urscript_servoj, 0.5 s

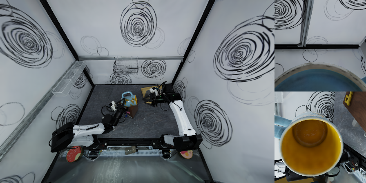R joints 5 74 81 -67 -68 31, 237 -124 352, 11 94 -33, 0 -33 -94, 46. L joints -61 73 28 63 -33 -86, 254 29 315, 85 -45 27, -19 22 96, 84. Camera -121 -57 892, 64 -1 -77, -1 -100 1
servoj([0.0894, 1.2904, 1.4197, -1.1628, -1.1804, 0.5345]) # right
rq_move(131) # right
servoj([-1.0657, 1.2675, 0.4813, 1.1064, -0.5690, -1.5062]) # left
rq_move(28) # left

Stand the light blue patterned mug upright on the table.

servoj([0.0895, 1.2908, 1.4197, -1.1628, -1.1804, 0.5321]) # right
rq_move(134) # right
servoj([-1.0793, 1.2548, 0.4908, 1.1798, -0.5697, -1.5255]) # left
rq_move(60) # left
